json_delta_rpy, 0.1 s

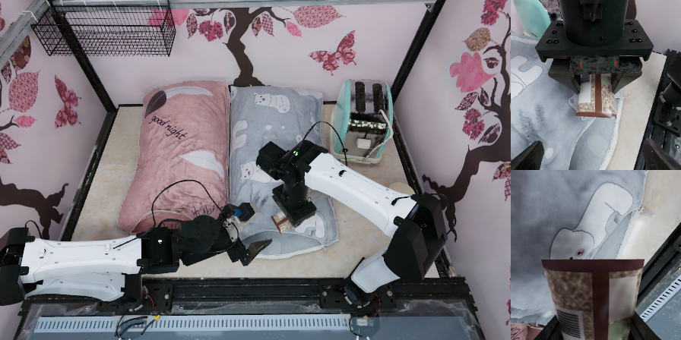R 167 -126 155, -2 -1 -100, -87 -49 2, 50. L 119 -36 193, 46 -80 -39, -87 -50 0, 87. Camera -175 -39 869, 57 1 -82, -1 -100 -2

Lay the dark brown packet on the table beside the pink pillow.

{"right": {"grip": 0.09}, "left": {"position": {"x": 0.2, "y": 0.3, "z": 0.1}, "grip": 0.92}}
